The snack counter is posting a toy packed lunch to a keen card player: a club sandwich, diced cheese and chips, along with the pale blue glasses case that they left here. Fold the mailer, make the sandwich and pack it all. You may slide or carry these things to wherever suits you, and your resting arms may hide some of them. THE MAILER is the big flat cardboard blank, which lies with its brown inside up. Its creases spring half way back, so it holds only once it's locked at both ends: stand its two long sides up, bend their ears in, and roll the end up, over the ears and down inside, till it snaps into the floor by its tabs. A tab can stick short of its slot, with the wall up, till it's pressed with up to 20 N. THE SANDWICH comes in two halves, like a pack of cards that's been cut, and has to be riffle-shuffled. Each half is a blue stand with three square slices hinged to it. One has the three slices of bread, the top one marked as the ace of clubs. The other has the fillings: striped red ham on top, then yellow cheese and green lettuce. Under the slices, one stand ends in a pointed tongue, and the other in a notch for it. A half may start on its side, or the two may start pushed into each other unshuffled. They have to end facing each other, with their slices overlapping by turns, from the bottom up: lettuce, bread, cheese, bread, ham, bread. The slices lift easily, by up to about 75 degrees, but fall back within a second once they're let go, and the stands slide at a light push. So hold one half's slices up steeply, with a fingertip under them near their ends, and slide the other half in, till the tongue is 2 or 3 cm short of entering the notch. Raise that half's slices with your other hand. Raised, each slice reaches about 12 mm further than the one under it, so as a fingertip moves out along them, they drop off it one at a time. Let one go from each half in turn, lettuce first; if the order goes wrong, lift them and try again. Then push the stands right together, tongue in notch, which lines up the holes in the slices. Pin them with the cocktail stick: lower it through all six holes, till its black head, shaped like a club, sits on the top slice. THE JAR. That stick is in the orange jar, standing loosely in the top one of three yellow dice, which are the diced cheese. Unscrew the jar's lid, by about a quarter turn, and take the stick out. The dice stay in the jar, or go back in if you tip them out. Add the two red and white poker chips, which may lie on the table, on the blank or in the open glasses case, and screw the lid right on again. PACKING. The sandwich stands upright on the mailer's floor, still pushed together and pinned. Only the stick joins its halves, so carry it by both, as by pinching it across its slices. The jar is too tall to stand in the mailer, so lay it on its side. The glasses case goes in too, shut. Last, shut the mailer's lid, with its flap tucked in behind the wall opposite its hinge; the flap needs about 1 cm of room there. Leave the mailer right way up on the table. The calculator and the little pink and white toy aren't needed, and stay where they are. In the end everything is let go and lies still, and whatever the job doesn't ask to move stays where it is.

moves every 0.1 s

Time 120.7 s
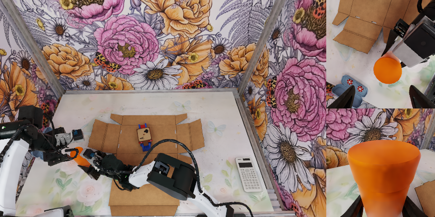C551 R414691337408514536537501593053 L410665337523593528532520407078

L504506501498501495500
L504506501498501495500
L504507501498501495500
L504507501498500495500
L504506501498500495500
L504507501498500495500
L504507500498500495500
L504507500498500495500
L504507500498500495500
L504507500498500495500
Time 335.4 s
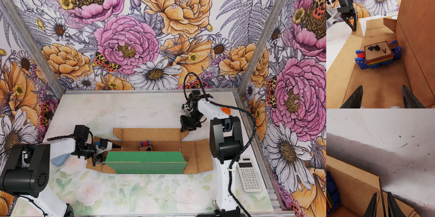C551 R528710385464593498592536518015 L451698348593536504498516401055

R500500498500500500492 L499504499
R500500498500500499494 L499504499
R500500498499500500495 L499504499
R502500497499501499495 L499504499
R504500497 L499504499
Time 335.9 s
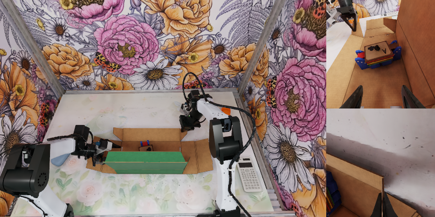C551 R527710385464593498591536518003 L451698348593536504498516401055

R505500497 L499504499
R505501497 L499504499
R505501497499500499505 L499504499
R505500497 L499504499
R505501497 L499504499
R505500497 L499504499
R505500497 L499504499
R505501497 L499504499
R505500497 L499504499
R505500498 L499504499
R505500497 L499504499
R505500497 L499504499
R505500498 L499504499
R505501497 L499504499
R505500497 L499504499
R503492503508500499500 L499504499
R501484509516500500500 L499504499
R500480508522500500500 L499504499
R499477509527500500500 L499504499
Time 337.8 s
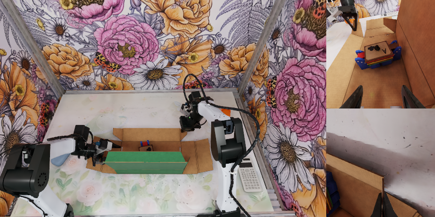C551 R527709384463593504591536520002 L451698348593536504498516401055

R499476509528501500500 L499504499
R499476510527501500500 L499504499
R499476509527501501500 L499504499
R499476509526501501500 L499504499
R500476508527501502500 L499504499
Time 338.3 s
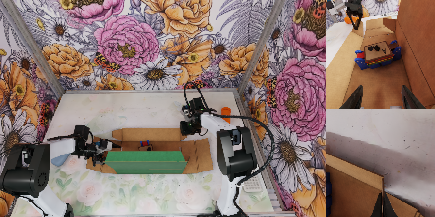C551 R526707382463590525591529528002 L451698348593536504498516401055

R499477508526500502500 L499504499
R499477508527500502500 L499504499
R499477508527499503500 L499504499
R499478507527499503500 L499504499
R499478507527498503500 L499504499
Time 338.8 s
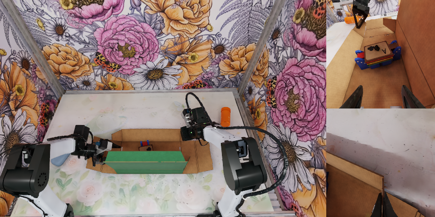C551 R526706379462581544590523536002 L451698348593536504498516401055

R499478507527498503500 L499504499
R499479507527498503500 L499504499
R499479506528497503500 L499504499
R499478506528497503500 L499504499
R500478506528497503500 L499504499
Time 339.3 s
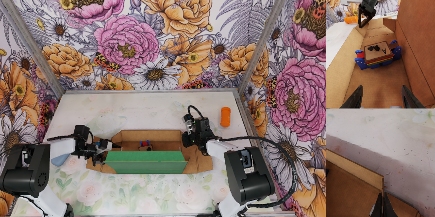C551 R527705376458569559588517544002 L451698348593536504498516401055

R500477505529497503500 L499504499
R500477505529497503500 L499504499
R500476504529497503500 L499504500
R501482501524498502500 L499504499
R503486500520498502500 L499504500
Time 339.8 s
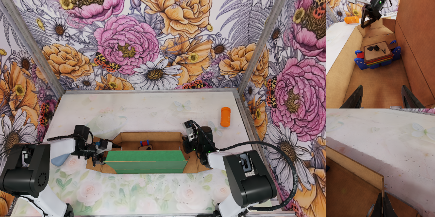C551 R526706373455555570586508550002 L451698348593536504498516401055

R503490499516499501500 L499504500
R503492499513499501500 L499504499
R502492500510499501500 L499504499
R503492501508499501500 L499504499
R502492501507500500500 L499504499
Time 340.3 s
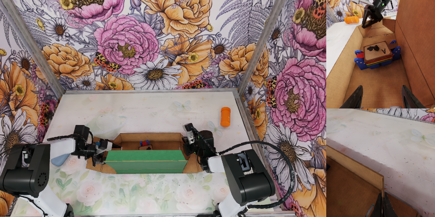C551 R526706372453550573585504552002 L451698348593536504498516401055

R502494499505499500500 L499504499
R502497497503499500500 L499504499
R503500496502500500500 L499504500
R502503494500499500500 L499504499
R503505493499499500500 L499504500
R503505493 L499504499
R502504493 L499504500
R502504493 L499504500
R503504493 L499504500
R502504493 L499504499
R502505492 L499504499
R502504493 L499504499
R503505493 L499504499
R502505493 L499504499
R502504493 L499504499
R502504493 L499504499
R502504493 L499504499
R502504493 L499504500
R502504493 L499504504501500502513
R503504493 L498504508501499502513
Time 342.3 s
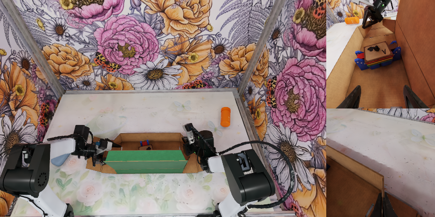C551 R526706372453550573585504552002 L452698348594535504498516401064

R503505493 L498504512501498503519
R502504493 L498505513501498503512
R502504493 L497505511502498504507
R502505493 L497506512502498504513
R502505493 L497505514503498504513
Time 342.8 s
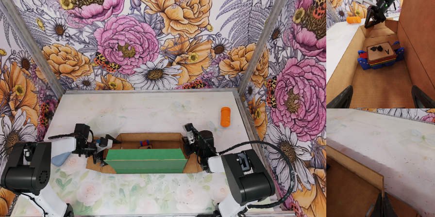C551 R526706372453550573585504552002 L452698350594535505500514401087

R502504493 L497506512502498504507
R502504493 L497507508497499504500
R502504493 L497507506493499504500
R502505493 L497507507491500504500
R502504493 L497506507490500504500
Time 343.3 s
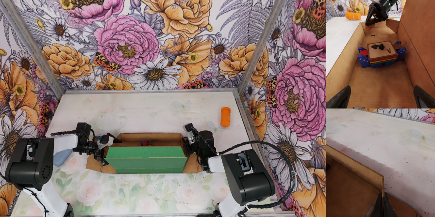C551 R527706372453550573585504552002 L452700352594535502501505400091

R501504493 L497503506495500504500
R501504494 L497502504496499503500
R501504494 L497502502497499503500
R501504494 L497502502497499503500
R501504494 L497502502497499503500
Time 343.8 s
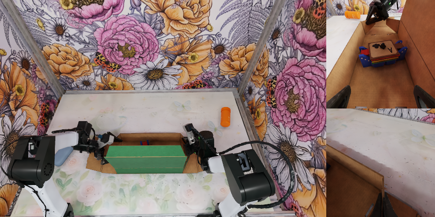C551 R527706372453550573585504552002 L452700353593536501499503400091

R501504494 L497502502497499503500
R501504494 L497502502497499503500
R501504495 L497502502497499502500
R501504495 L497502502497499502500
R501504496 L497502502497498502500
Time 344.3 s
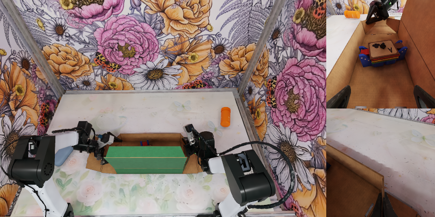C551 R527706372453549573585503553002 L452700353593536500499503400091

R501504496 L497502502498498502500
R501504496 L497502502498498502500
R501504496 L497502502498498502500
R501504496 L497502503498499502500
R501504497 L497502502498499502500
R500504497 L497502502498499502500
R500504498 L497502502498498502500
R500504498 L497502502498498502500
R500504498 L497502502498498502500
R500504498 L497502502498499502500
R500504498 L497502502498499502500
R500504498 L497502502498499502500
R500504498 L497502502498498502500
R500504498 L497502502498498502500
R501504498498500500534 L497502502498498502500
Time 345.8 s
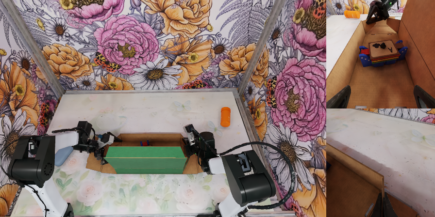C551 R527706371452549573585503553002 L452700353593536500499503400091

R501504498498500500534 L497502502498499502500
R500498502501500500521 L497502502498499502500
R498485511507500501500 L497502502498499502500
R497480515510501502500 L497502502498498502500
R497478516511501502500 L497502502498498502500
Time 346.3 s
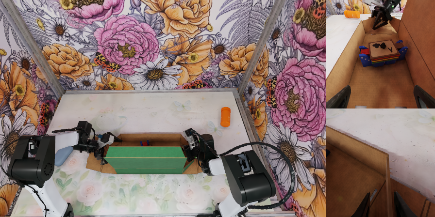C551 R528712366453558567585508553035 L451700353593536500499503400091

R499458510507500502500 L497502502498499502500
R501439503503501501500 L497502502498499502500
R507441501496502502500 L497502502498499502500
R512456504491504504500 L498502502498499502500
R520482498481507504495 L498502502498499502500
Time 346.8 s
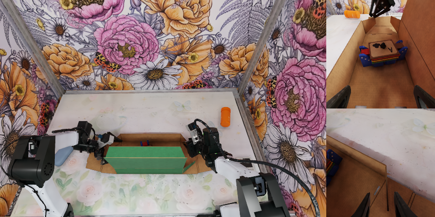C551 R531700364454564562586512550035 L451700353593536500499503400091

R523495490476508504495 L497502502498498502500
R523486490477508505490 L497502502498498502500
R522477494481509506491 L497502502498499502500
R523474495482509506490 L497502502498499502500
R522476493481509506493 L497502502498499502500
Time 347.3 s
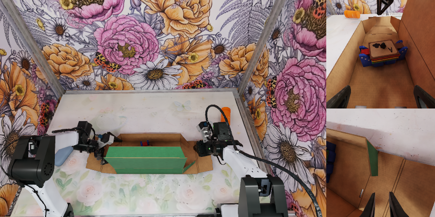C551 R541701357458580543590529533021 L451700353593536500499503400091

R522478493480508506491 L497502502498498502500
R522481493479508505494 L498502502498499502500
R522482492479507505493 L498502502498499502500
R522482491480506504500 L497502502498499502500
R524482499484506504500 L497502502498498502500
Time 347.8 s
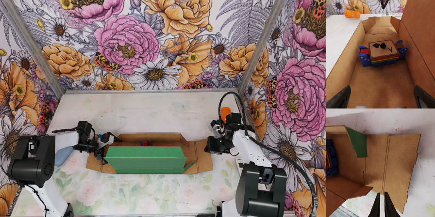C551 R552696350458589518591542506007 L451700353593536500499503400091

R526483506488506503500 L497502502498498502500
R522497511492504510495 L498502502498499502500
R517510512496502516495 L497502502498499502500
R512522510499500518500 L497502502498499502500
R508523511503499516500 L497502502498498502500
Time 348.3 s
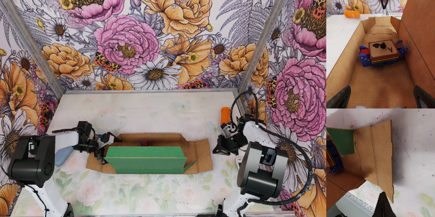C551 R560700349446584506583555490000 L451700353593536500499503400091

R505520511506498512500 L498502502498499502500
R505518512507498509500 L498502502498499502500
R506515513507498507500 L497502502498499502500
R506513514507498506500 L497502502498499502500
R505508513507498504500 L498502502498499502500
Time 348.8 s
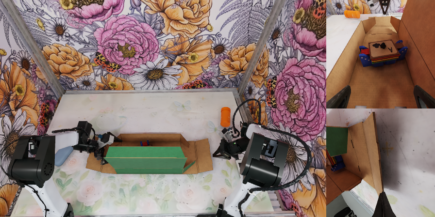C551 R561707348436577504576564489000 L451700353593536500499503400091

R504504513507499502500 L498502502498499502500
R505502516509499499500 L497502502498498502500
R507502518510499498500 L497502502498498502500
R508503520511499497500 L497502502498499502500
R509504520511499496500 L497502502498499502500
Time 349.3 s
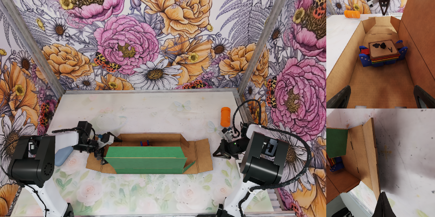C551 R562708350436577506576564492000 L451700353593536500499503400091

R510504520511500496500 L498502502498499502500
R509504519510500496500 L498502502498499502500
R508503516508500497500 L497502502498498502500
R507502514507500497500 L497502502498498502500
R506501513506500497500 L497502502498499502500
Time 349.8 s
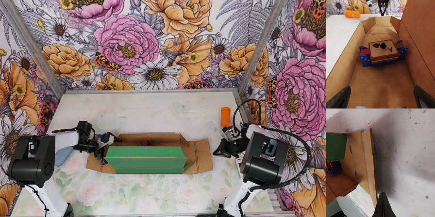C551 R563709352438578509578563495000 L451700353593536500499503400091

R506501512506500498500 L497502502498499502500
R506501512505500498500 L497502502498499502500
R506501511505500498500 L498502502498499502500
R506501511505500498500 L498502502498499502500
R506501511505500498500 L498502503498499502500
R506501511505500498500 L498502503498499502500
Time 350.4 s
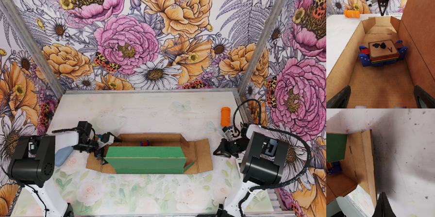C551 R563709352438578509578563495000 L451700353593536500499502400091

R506501511505500498500 L498502503498499502500
R505500511505500498500 L498501503
R504500509504499498500 L498501503
R503500507503499499500 L498501503
R503499506 L498501503
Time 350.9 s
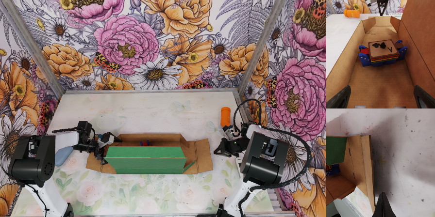C551 R564709353439578512579562497000 L451700353593536500499502400091

R502499505 L498501503
R503499505 L498501503
R502498505 L498501503
R502498505 L498500503
R502498505 L499500502
R502498505 L499500502
R502498505 L499500502
R502498505 L499500502
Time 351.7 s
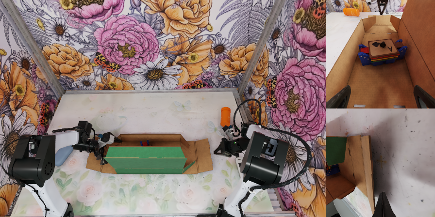C551 R564709354439578512579562498000 L451700353593538499499500400091

R502499505 L499500502
R501499504 L499500503
R501500502 L498500503
L499500502
L499500502
R500507501 L499500502
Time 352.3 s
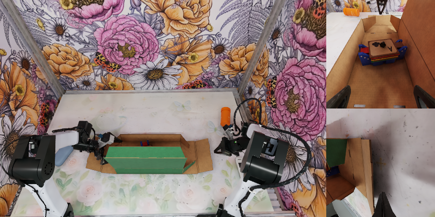C551 R564709355439578513579561499000 L451700353593538499499500400091

R500513501 L499500503
R500517502501501500500 L499500502
R499514500 L499500502
R497513497 L499500503
R496512495 L499500503
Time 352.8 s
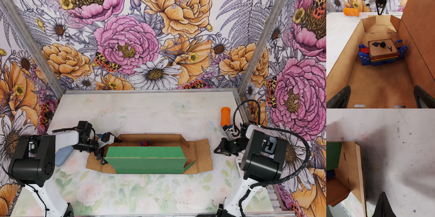C551 R565713357440579515580560500000 L451700353593538499499500400091

R495514494 L499500503
R495514493497501501500 L498500503
R495514493497501502500 L498500503
R495513493497501502500 L499500502
R495510493497501502500 L499500502
